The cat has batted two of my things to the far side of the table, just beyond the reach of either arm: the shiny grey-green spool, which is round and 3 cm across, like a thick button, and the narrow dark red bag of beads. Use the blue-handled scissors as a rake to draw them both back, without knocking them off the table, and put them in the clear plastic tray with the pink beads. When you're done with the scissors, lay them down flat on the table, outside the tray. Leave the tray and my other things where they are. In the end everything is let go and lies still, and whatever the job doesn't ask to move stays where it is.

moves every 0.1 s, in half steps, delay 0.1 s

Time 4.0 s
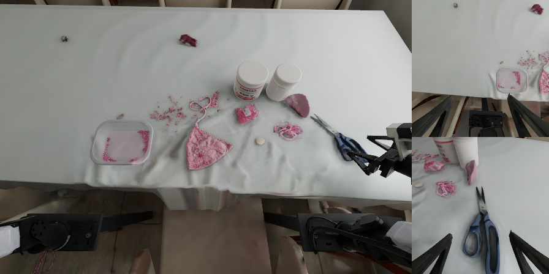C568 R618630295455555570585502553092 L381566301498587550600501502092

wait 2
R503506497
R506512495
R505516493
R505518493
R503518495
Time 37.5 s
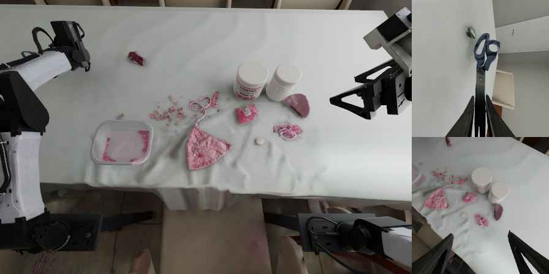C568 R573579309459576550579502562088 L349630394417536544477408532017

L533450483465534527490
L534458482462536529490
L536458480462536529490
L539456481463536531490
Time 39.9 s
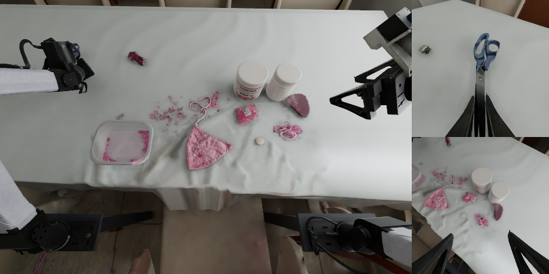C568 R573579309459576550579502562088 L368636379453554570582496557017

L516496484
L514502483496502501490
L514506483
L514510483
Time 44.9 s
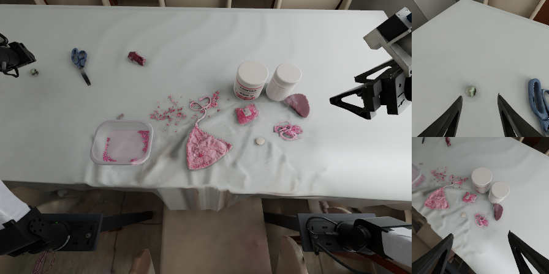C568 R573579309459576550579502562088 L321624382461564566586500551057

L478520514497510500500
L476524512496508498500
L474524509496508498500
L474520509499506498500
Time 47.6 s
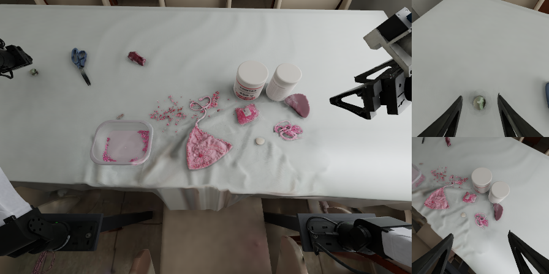C568 R573579309459576550579502562088 L314630384466568565589499546057

L499538493493498498500
L499534493495498497500
L500522494
L499520493
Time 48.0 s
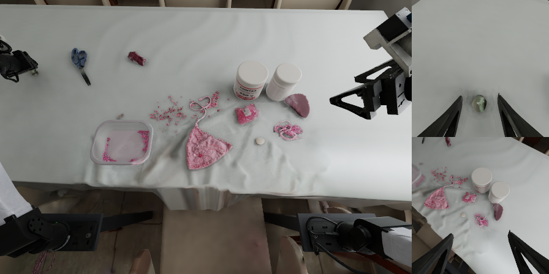C568 R573579309459576550579502562088 L314635384467570563589500546057

L499524493496500498500
L501528492495500497500
L502534490493498498500
L502534490493498498500
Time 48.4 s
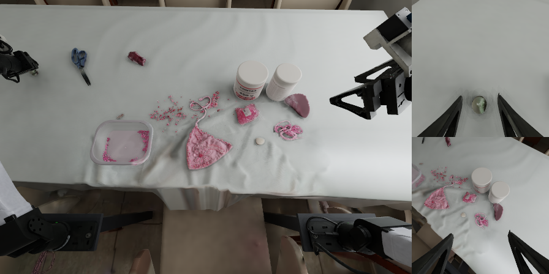C568 R573579309459576550579502562088 L314637384467570563589499546057

L502528490495498497500
L501524492495498497500
L501520492
L501518492
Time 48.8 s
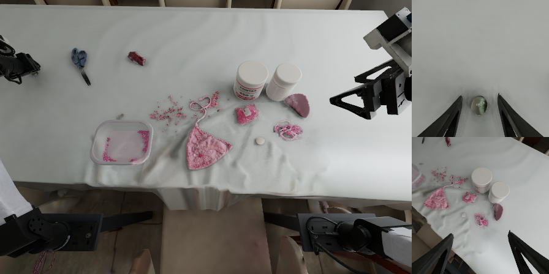C568 R573579309459576550579502562088 L314638384468571562589500546057

L499510493
L499506496
L499506496
L499506496
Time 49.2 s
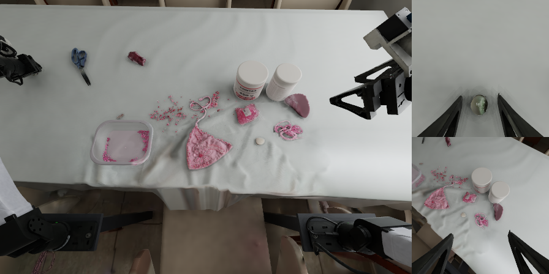C568 R573579309459576550579502562088 L314639383468572562589500546057

L497504497
L499504498
L499504498
L499504498
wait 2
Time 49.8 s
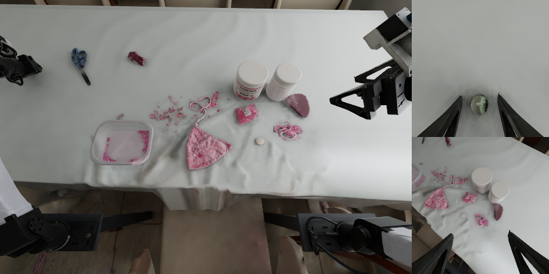C568 R573579309459576550579502562088 L314640383468572561589499546057

hold
L502500499500500500460
L502500499500500500460
L502502499500500500464
L502500499500500500474
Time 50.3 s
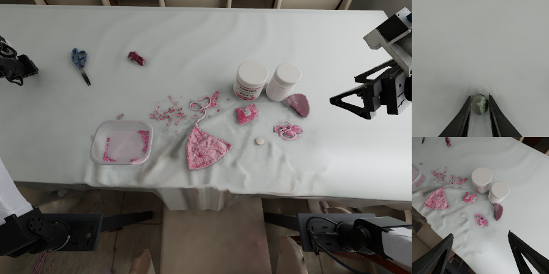C568 R573579309459576550579502562088 L314640383468572561588499547027

L502502499500502500474
L502502499500502500474
hold
hold
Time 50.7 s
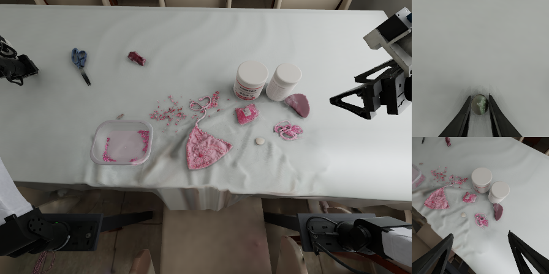C568 R573579309459576550579502562088 L314640383468572562588499547027

hold
L502502496
L502502496
L502502496
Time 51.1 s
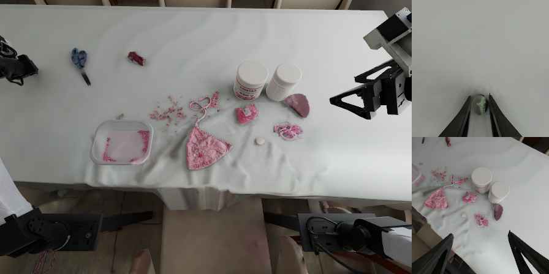C568 R573579309459576550579502562088 L314640383468572562588499547027

L502502496
L502502496
L502502496
hold
L498452501505500503490
L498404504512500508490
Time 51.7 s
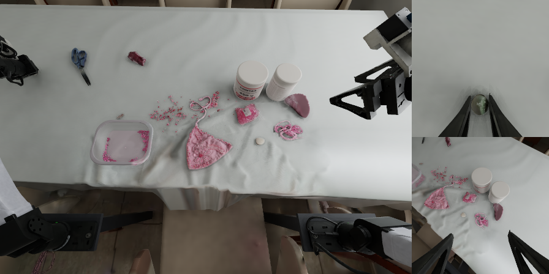C568 R573579309459576550579502562088 L314640383468572562588499547027

L525378489515502508490
L550350479516506510490
L542354494520506512490
L546370498519506513490
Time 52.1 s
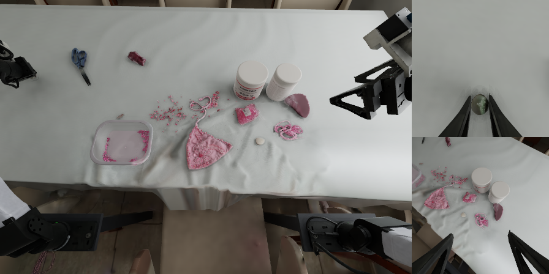C568 R573579309459576550579502562088 L318632375469573561589500546027

L562410492512508508490
L580440477504510505490
L563440491507508505490
L559428492509508508490
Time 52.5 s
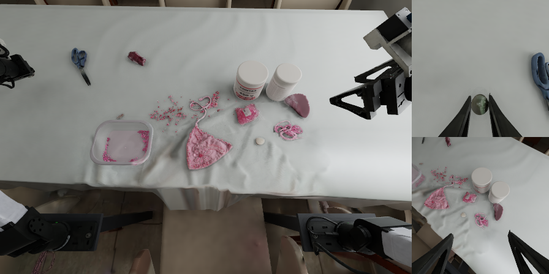C568 R573579309459576550579502562088 L327629370472575560590500543027

L561420488511506507490
L570422480508508506490
L556422495512506508490
L555426493511506507490
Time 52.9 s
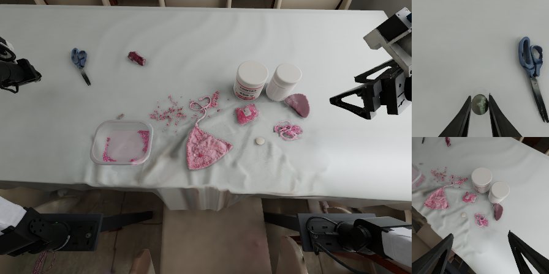C568 R573579309459576550579502562088 L338627363475577558592500539027

L560434484508506506490
L569438476507506505490
L556436489510504505490
L556436489510504505490
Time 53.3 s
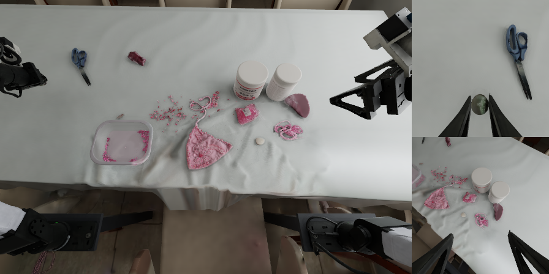C568 R573579309459576550579502562088 L347625357478579557594501535027

L560442481508502504490
L571444472505504503490
L555442488508502504490
L553442489510502502490
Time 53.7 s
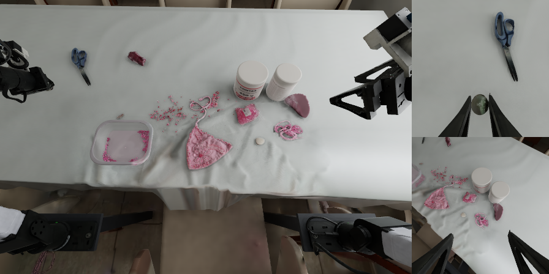C568 R573579309459576550579502562088 L357624350480582554595502531027

L558448482508500501490
L571450472506502500490
L555448488510502502490
L553446489510502502490
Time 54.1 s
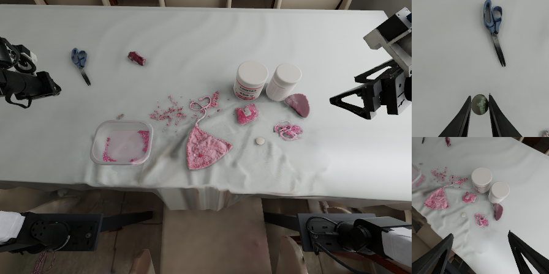C568 R573579309459576550579502562088 L367622343483584552596502528027

L559452479507500502490
L571454472506502500490
L555452488510500499490
L552452487510500499490
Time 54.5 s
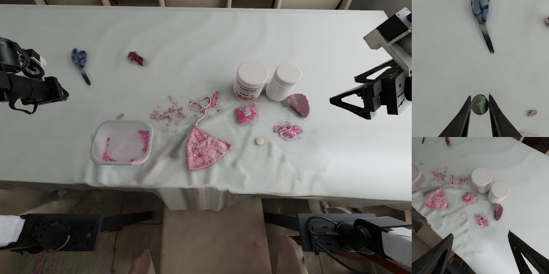C568 R573579309459576550579502562088 L378620336486586549597502524027

L559456479507500499490
L572458471506502500490
L557456486510500499490
L554456486510498499490
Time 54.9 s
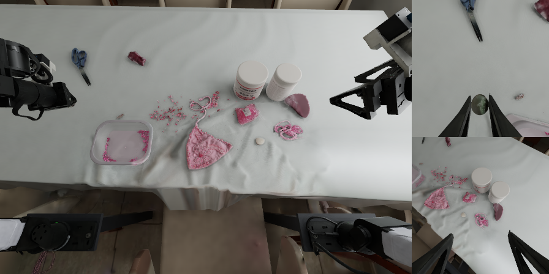C568 R573579309459576550579502562088 L387619330488588546598503521027

L559460479507498499490
L571462472504502499490
L555460485509500498490
L554460486509498498490
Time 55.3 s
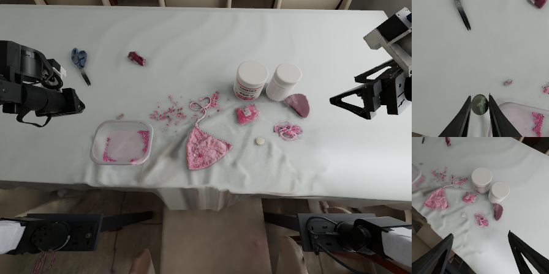C568 R573579309459576550579502562088 L397618322490590543599503517027

L560462478509498498490
L573462472507500496490
L557462484510498497490
L555470485507498496490
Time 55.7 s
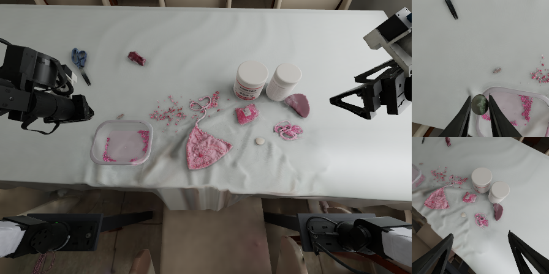C568 R573579309459576550579502562088 L406617316492591540599503514027

L560476478505498496490
L572480468503500495490
L555478482508498494490
L541500489512496495490
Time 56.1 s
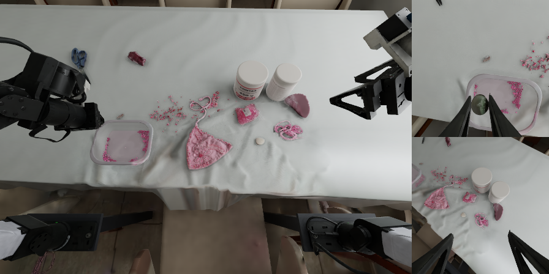C568 R573579309459576550579502562088 L417618308494593536599503510027

L532526494513494497490
L530532495512494498490
L520534502509494498490
L513532510512494498490
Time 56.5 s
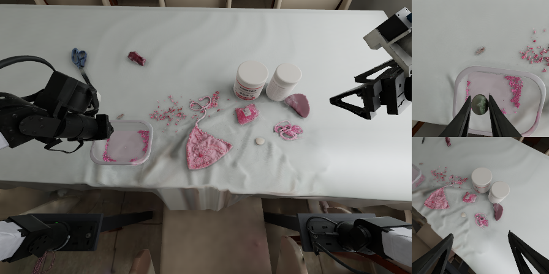C568 R573579309459576550579502562088 L420625305495593537599501511027

L509534511508496501490
L509532508506496500490
L512518514507498499490
L512512514507498499490
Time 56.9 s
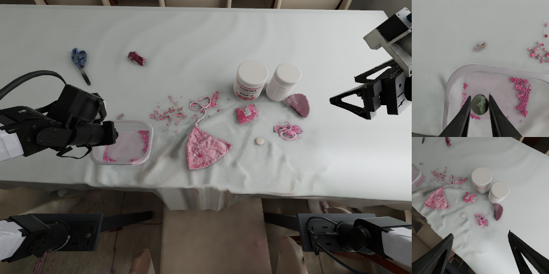C568 R573579309459576550579502562088 L419632304495593537599501512027

L513508515507498499490
L513508515507498499490
L513508515507498499490
L513506515507498499490
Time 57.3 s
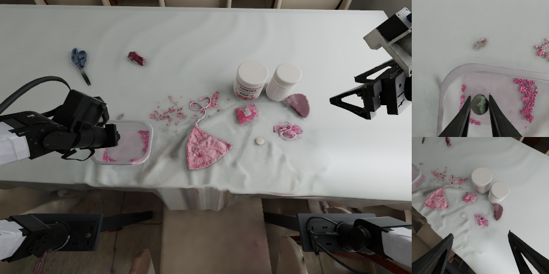C568 R573579309459576550579502562088 L419635304495593537599501512027

L514508514507498499490
L514506514507498499490
L513500515507498499490
L513494518508498501490
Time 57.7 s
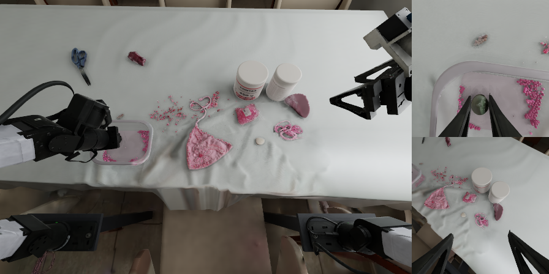C568 R573579309459576550579502562088 L419638303494593537599501512027

L514490520508498501490
L514490520508498501490
L514490520507498499490
L512488521507498499490
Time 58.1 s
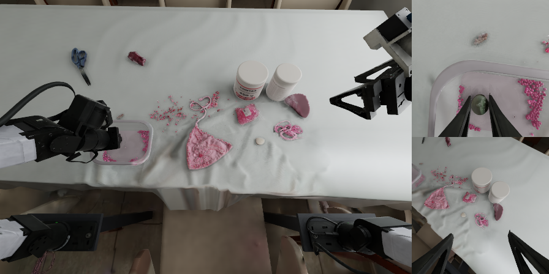C568 R573579309459576550579502562088 L419638303494593537599502512027

L511488519509498498490
L511484519509500498490
L509486516506500498490
L506488513
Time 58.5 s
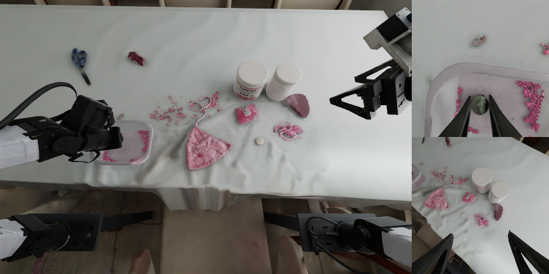C568 R573579309459576550579502562088 L420638304494592539599502513027

L506490510
L502496506
L501498502
hold
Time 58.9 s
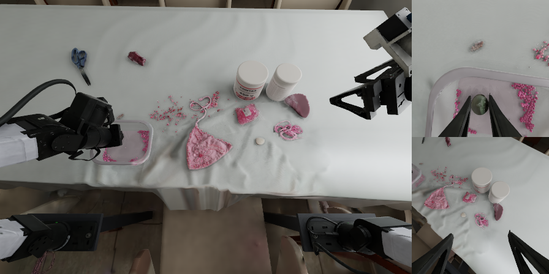C568 R573579309459576550579502562088 L421637305494591540599500513027

hold
L500500500500500500517
L500500500500500500517
L500500500500500500515
hold
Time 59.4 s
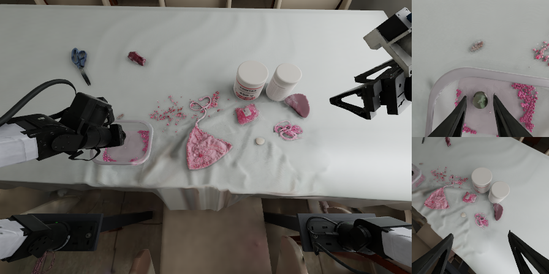C568 R573579309459576550579502562088 L421637305494591540599501513042

hold
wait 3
L502456506515500493500
L507412512530500485500
L510374521542500478506
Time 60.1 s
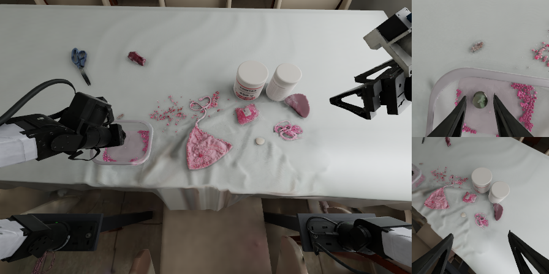C568 R573579309459576550579502562088 L421632307497589545599497513043

L507366520545500475506
L505404537537496485509
L505434556529492494506
L503458560520490499500
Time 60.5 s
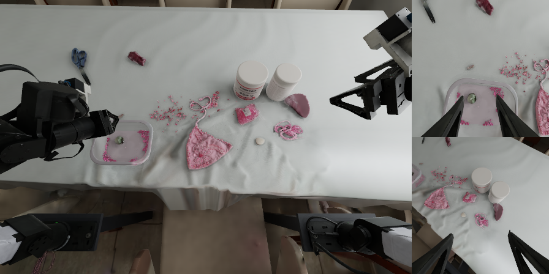C568 R573579309459576550579502562088 L424614313506576565598483511054

L498480569515486503507
L495496578512482505507
L491506586511480507500
L488506563508484506500
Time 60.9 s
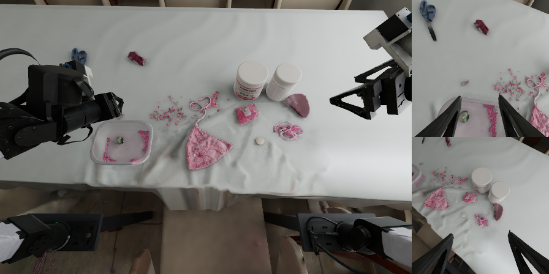C568 R573579309459576550579502562088 L426612324502571570597483515060

L487502566508484506506
L489498574511482507506
L491500589512480508500
L488506563508484506500
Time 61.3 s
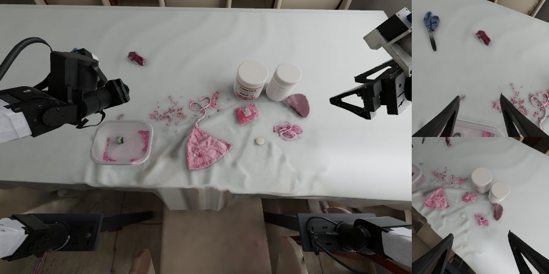C568 R573579309459576550579502562088 L427613336495568573597485521066

L486504564508482506506
L487500574511482507506
L488502588512480508500
L485506563508482506500
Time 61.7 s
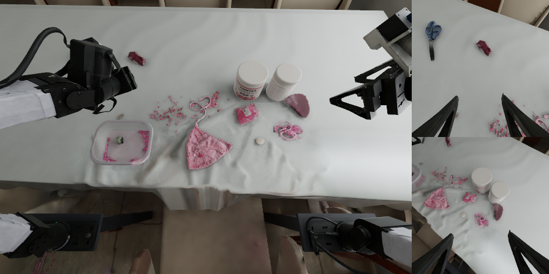C568 R573579309459576550579502562088 L428614350486563576595487528071

L485506563508482506507
L485502573511482507507
L487504587512480508500
L483510564506482508500
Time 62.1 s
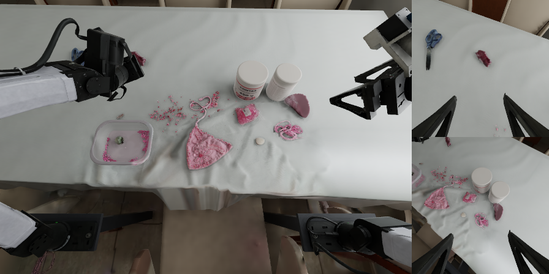C568 R573579309459576550579502562088 L429614360480559578594488533078

L483510564506482508506
L484506571508482506506
L484508584509480508500
L481516558506482508500
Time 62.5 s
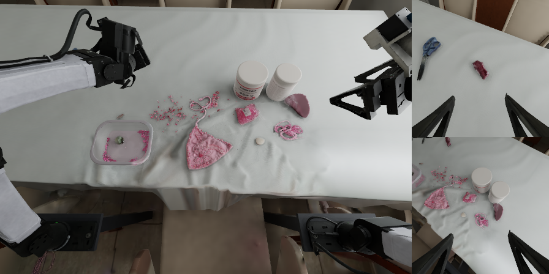C568 R573579309459576550579502562088 L430615374472554580591488540083

L481518558506482508508
L482516562508480509508
L483514567509480508500
L480520556506480508500
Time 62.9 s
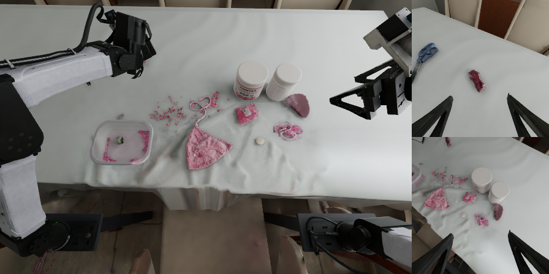C568 R573579309459576550579502562088 L431616383466549580588489545090

L477518535504484507500
L478524524500490506500
L478528514497492505500
L479534512494494505500
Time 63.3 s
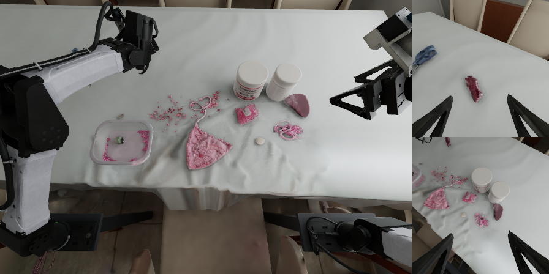C568 R573579309459576550579502562088 L431618390460546579586489550090

L481538508494494505500
L481538508494496505500
L482534507494496505500
L481532508494496505500
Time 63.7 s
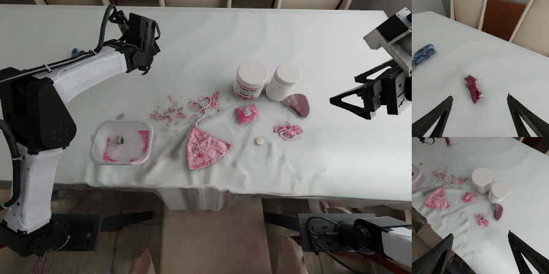C568 R573579309459576550579502562088 L431621391459547578586491551090

L481530508494496505500
L481528505495496504500
L481522503495496504500
L481518503495496504500
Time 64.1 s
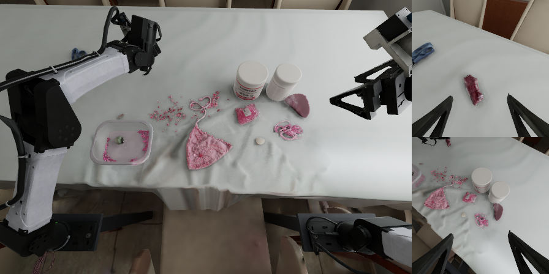C568 R573579309459576550579502562088 L431623392458548577586493551090

L481516503
L483516501
L482518500
L484518500
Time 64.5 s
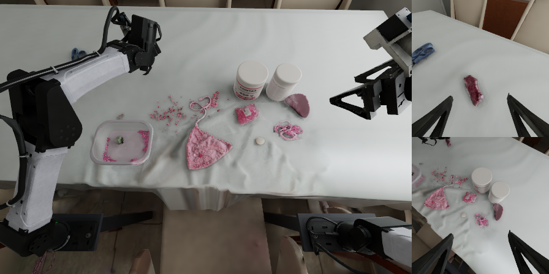C568 R573579309459576550579502562088 L430624392457548577585493552090

L490512501
L497504500
hold
L503496500
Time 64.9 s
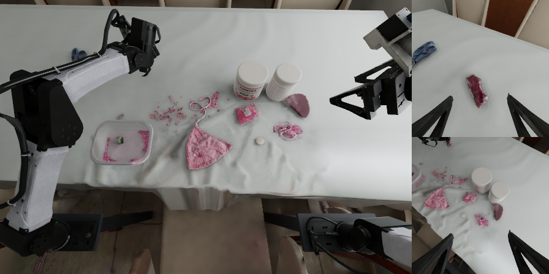C568 R573579309459576550579502562088 L428626392456548576585495553090

L503496500
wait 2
L490506519
L477512535497500500500
L468528540
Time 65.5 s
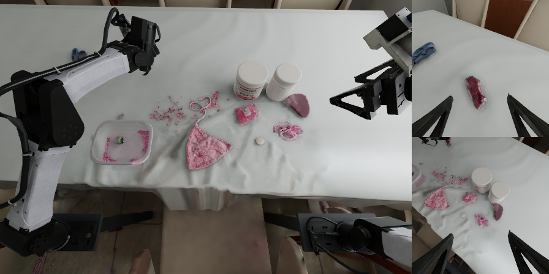C568 R573579309459576550579502562088 L428625394456548576584494553090

L466544537491502502500
L480550520490504503500
L496548508491506502500
L508532501493506501500
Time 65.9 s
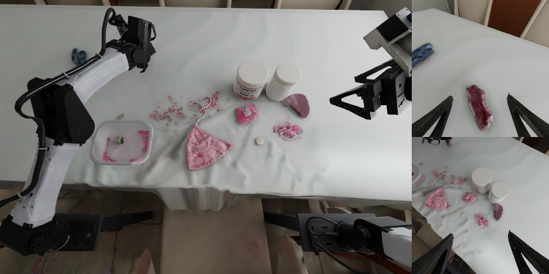C568 R573579309459576550579502562088 L422632398453549573584498555090

L508526501494506500500
L508526501494504500500
L509528498494504500500
L509526498494504500500
